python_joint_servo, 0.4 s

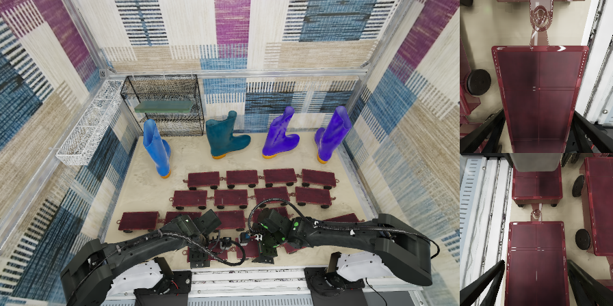R joints 59 78 31 -13 -19 -28, 102 -25 38, -5 58 -82, 100 5 -2, 92. L joints -53 66 32 -51 3 35, 97 162 36, 0 -12 -99, -100 -5 0, 92. Camera -114 57 879, 63 0 -78, -2 -100 -2
right.servo_j([1.034, 1.360, 0.543, -0.220, -0.332, -0.494])
right.gripper.move(0.092)
left.servo_j([-0.921, 1.145, 0.564, -0.884, 0.060, 0.606])
left.gripper.move(0.092)

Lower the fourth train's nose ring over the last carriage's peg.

right.servo_j([1.034, 1.326, 0.559, -0.243, -0.332, -0.495])
left.servo_j([-0.928, 1.123, 0.595, -0.926, 0.063, 0.606])
left.gripper.move(0.093)
